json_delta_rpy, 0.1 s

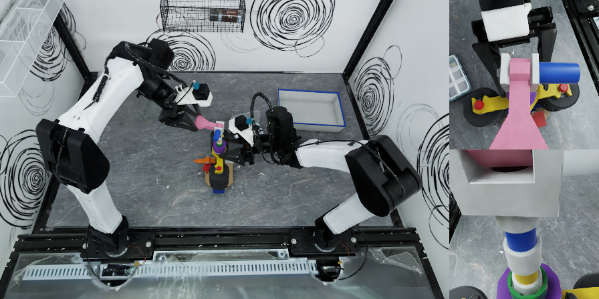R 244 -8 170, 5 96 -27, 99 -8 -9, 58. L 267 71 271, -16 -66 -73, -97 24 -1, 41. Camera -196 20 860, 53 -4 -85, -3 -100 3

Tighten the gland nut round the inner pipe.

{"right": {"position": {"x": 1.8, "y": -0.6, "z": -0.2}, "rotation": {"roll": 0.1, "pitch": 0.3, "yaw": 3.1}}, "left": {"grip": 0.32}}
